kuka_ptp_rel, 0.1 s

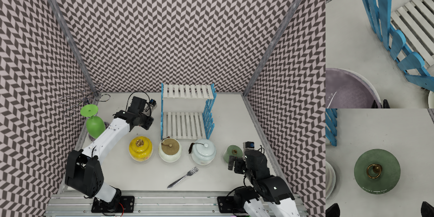R joints 12 21 31 -58 17 15, 170 -315 132, 69 -14 -71, -15 -99 6, 94. L joints -22 87 74 -39 4 12, 375 143 175, 54 -29 -79, -56 -83 -7, 8. Camera -130 65 882, 64 0 -77, 0 -100 0

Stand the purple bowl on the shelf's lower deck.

R: GRIP(94.4)
L: PTP_REL {A1 -3.97, A2 -0.68, A3 2.27, A4 -3.09, A5 -2.78, A6 -3.58}
L: GRIP(0.0)
